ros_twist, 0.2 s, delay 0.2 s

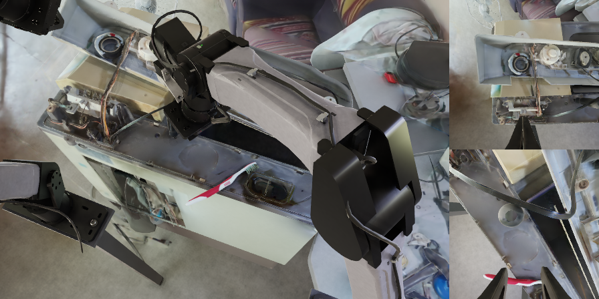R 231 103 117, 13 22 -97, 86 -51 0, 38. L 259 363 260, 52 0 -85, 0 -100 0, 0. Camera -76 -77 705, 42 16 -89, 36 -93 0

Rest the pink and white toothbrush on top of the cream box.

right_twist: {linear: {x: -0.032, y: -0.057, z: -0.021}, angular: {x: -0.14, y: -0.11, z: 0.67}}
right_gripper: {position: 0.038}
left_twist: {linear: {x: 0.000, y: 0.000, z: 0.000}, angular: {x: 0.00, y: 0.00, z: 0.00}}
left_gripper: {position: 0.000}
